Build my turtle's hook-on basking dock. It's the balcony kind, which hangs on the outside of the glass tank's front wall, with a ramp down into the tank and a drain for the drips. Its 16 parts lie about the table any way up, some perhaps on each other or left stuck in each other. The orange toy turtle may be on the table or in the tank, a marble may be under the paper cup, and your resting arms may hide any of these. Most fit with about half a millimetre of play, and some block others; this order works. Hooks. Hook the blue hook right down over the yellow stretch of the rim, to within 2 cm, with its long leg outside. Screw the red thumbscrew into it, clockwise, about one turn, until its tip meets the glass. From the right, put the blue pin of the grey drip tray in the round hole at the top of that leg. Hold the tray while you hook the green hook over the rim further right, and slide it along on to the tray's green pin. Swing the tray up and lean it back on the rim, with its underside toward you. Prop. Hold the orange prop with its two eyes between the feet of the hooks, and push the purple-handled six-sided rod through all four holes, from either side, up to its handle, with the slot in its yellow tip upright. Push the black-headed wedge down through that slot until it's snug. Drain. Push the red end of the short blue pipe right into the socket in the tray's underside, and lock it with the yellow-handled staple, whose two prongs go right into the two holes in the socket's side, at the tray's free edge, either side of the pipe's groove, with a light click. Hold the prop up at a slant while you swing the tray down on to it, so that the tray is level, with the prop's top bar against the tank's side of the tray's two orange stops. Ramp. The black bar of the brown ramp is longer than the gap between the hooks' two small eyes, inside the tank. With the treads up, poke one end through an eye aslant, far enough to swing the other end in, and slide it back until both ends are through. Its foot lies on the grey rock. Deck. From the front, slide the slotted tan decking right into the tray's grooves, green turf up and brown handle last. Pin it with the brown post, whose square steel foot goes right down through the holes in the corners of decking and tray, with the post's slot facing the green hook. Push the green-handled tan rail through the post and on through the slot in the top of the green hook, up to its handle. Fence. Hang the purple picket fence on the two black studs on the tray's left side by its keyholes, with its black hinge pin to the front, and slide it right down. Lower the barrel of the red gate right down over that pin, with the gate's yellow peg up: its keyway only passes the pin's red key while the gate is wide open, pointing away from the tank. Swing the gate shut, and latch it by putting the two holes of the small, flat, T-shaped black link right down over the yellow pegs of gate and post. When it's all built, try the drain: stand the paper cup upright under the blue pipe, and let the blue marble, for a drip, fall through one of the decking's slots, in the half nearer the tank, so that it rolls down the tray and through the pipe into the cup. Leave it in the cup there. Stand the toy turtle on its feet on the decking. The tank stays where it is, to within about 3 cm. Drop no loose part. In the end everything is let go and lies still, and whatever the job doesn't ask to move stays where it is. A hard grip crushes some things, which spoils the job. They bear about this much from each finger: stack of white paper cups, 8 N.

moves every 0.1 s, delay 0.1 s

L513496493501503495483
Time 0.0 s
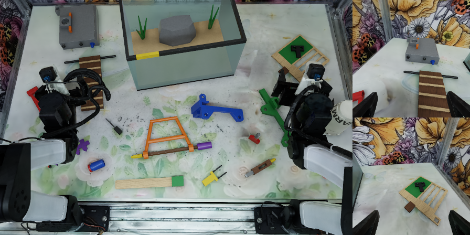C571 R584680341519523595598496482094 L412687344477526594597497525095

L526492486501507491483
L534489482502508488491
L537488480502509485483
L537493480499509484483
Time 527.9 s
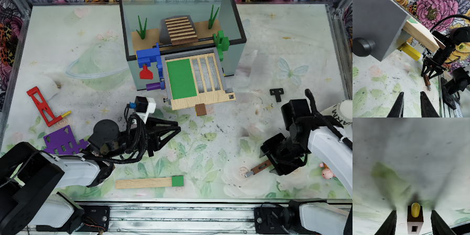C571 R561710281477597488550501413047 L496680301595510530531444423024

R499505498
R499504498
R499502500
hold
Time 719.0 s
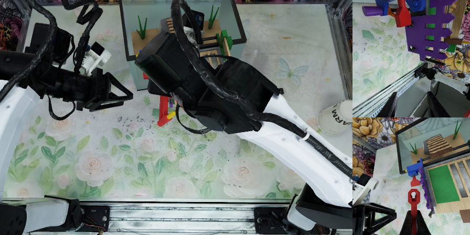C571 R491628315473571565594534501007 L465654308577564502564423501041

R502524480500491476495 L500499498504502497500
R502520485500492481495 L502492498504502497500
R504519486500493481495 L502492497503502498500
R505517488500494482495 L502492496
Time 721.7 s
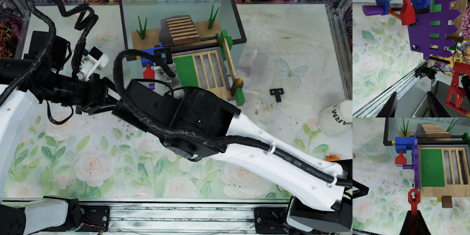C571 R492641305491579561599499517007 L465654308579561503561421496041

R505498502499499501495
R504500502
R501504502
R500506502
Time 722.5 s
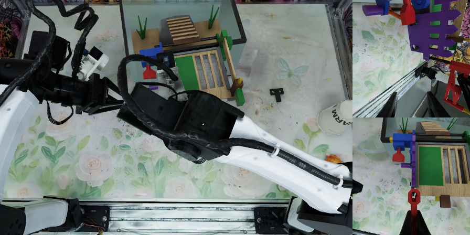C571 R493643304491578561598498518007 L465654308579561503561421496041

R499500502
hold
hold
hold
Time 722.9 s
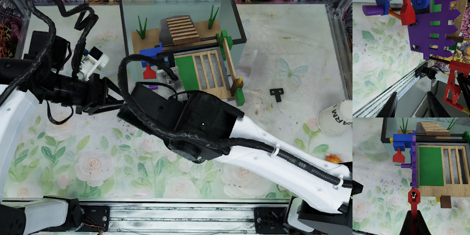C571 R493643305490578561598498518007 L465654308579561503561421496041

hold
hold
hold
hold
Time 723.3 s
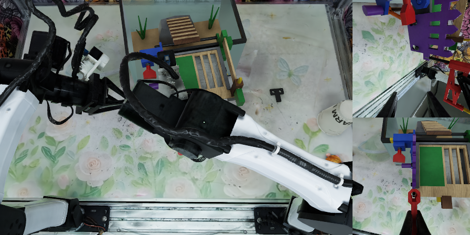C571 R493643305489579560598500518007 L465654308579561503561421496041

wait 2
R500501500
R500501501
R501502501500501499495
R501503502
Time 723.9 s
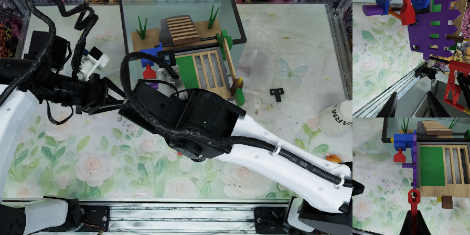C571 R493643305489579560598500518007 L465654308579561503561421496041

R501505501
R501507501
R501508501
R500508501
R500506501
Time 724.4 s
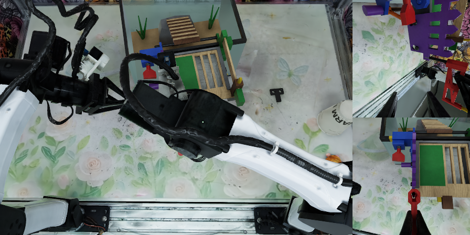C571 R493645305490579560598499518007 L465654308579561503561421496041

R500506501
R500504501
R500503501
hold
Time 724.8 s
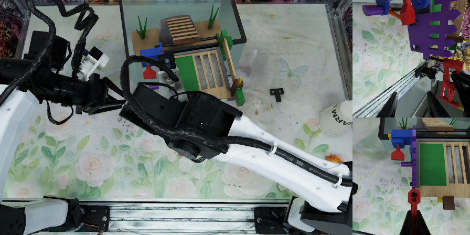C571 R493646305490579560598499518007 L465654308579561503561421496041

hold
hold
hold
R500504501
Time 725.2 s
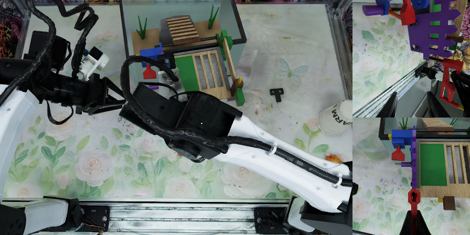C571 R493646305490579560598499518007 L465654308579561503561421496041

R500506501
R500508501
R500508501
R499505501
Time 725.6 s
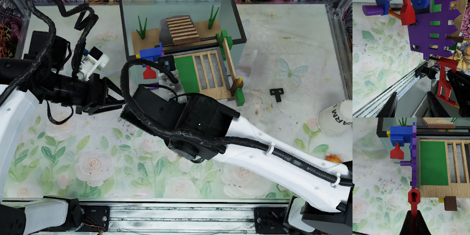C571 R493649305491580560598498518007 L465654308579561503561421496041

R499505501
R499505501
R500504501
R499502501
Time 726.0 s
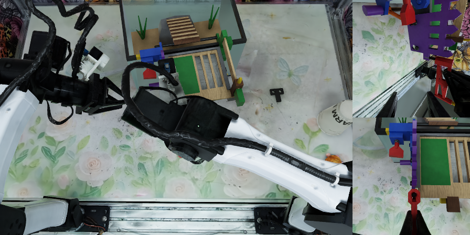C571 R493651305490580560598498518007 L465654308579561503561421496041

hold
hold
hold
R500502500
R500505500
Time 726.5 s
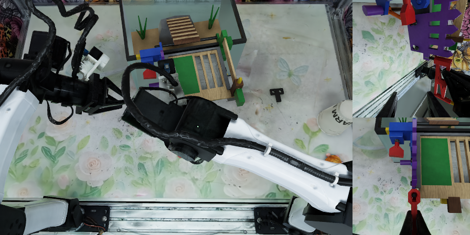C571 R493651305490579560598499518007 L465654308579561503561421496041

R500508501
R500508501
R499508501
R499508501
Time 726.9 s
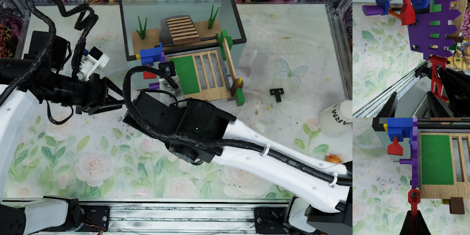C571 R493654305490580560598498518007 L465654308579561503561421496041

R499504501
R500502501
hold
hold
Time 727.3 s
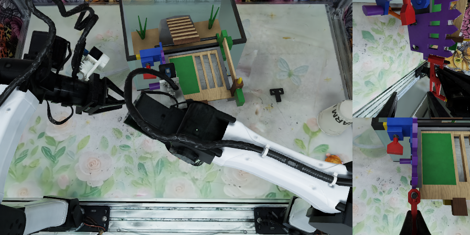C571 R493655305490579560598499518007 L465654308579561503561421496041

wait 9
R501501501500497499495
R501501501500493499495
R502501501500489499495
R502500501500487499495
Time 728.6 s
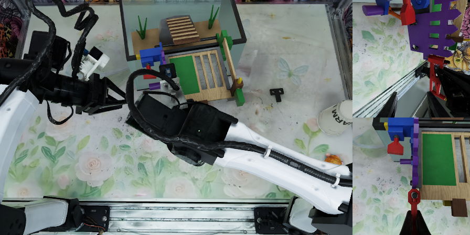C571 R493655305487579560598499521007 L465654308579561503561421496041

R502500501500486498495
R501500501500485498495
R501500502500485498495
R501500502500485498495
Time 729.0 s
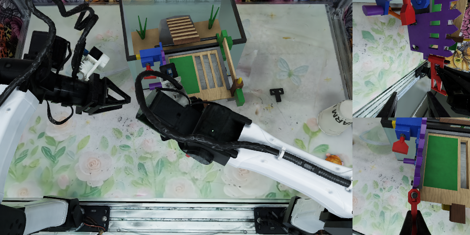C571 R494655306480579558594499533007 L465654308579561503561421496041

R501500502500484498495
R501500502500484498495
R501500502500484498495
R501500502500484498495
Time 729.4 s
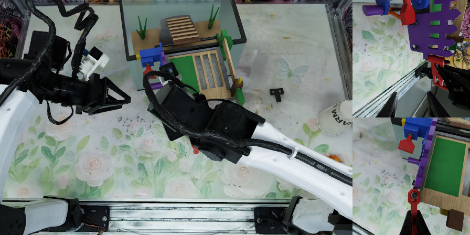C571 R495655306472579555589499546007 L465654308579561503561421496041

R500500501500488499495
R500500501500492499495
R499500501501496499495
hold
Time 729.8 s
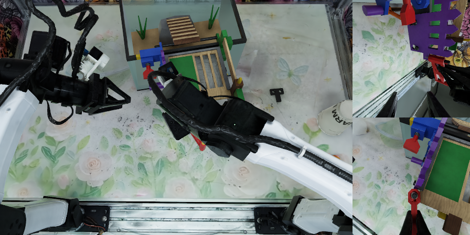C571 R495655306468579552584499554007 L465654308579561503561421496041

hold
hold
R500500501500494500495
R501500502500490500495
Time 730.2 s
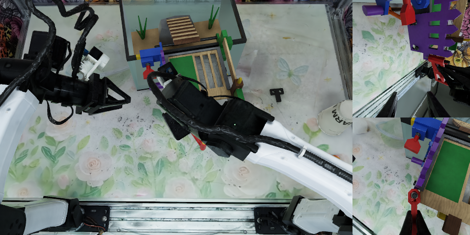C571 R495655306468579552583498555007 L465654308579561503561421496041

R501500502500486500495
R501500502500485500495
R501500502500484499495
R501501502500484499495
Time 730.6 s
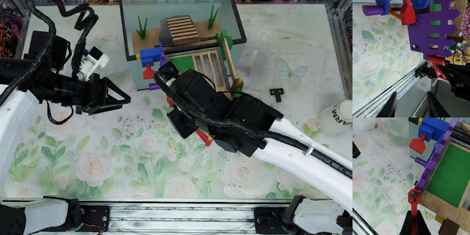C571 R496655307460579546575499566007 L465654308579561503561421496041

R501501502500484499495
R501501502500484500495
R501501502501484500495
R500501502501484500495
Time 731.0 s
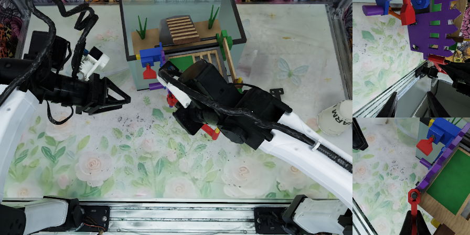C571 R497655308453579539564499577007 L465654308579561503561421496041

R500501502501484499495
R500500502500484499495
R500500502500484499495
R499500502500484499495
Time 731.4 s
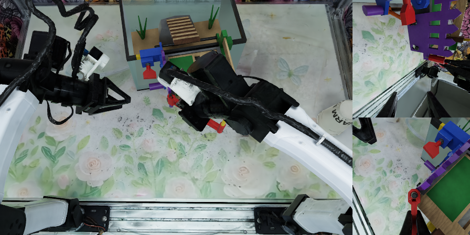C571 R497655309447579532551499586007 L465654308579561503561421496041

R499500502500484498495
R499500502500484498495
R499500502500484498495
R499500502500483498495
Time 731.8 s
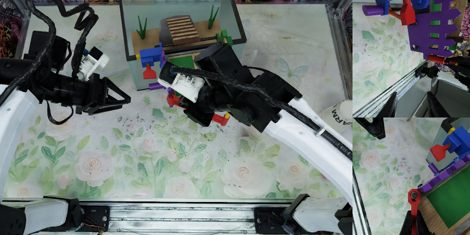C571 R498655309443579524538499593007 L465654308579561503561421496041

R499500502500483498495
R499500502500483498495
R499500502500484499495
R499500502500484499495
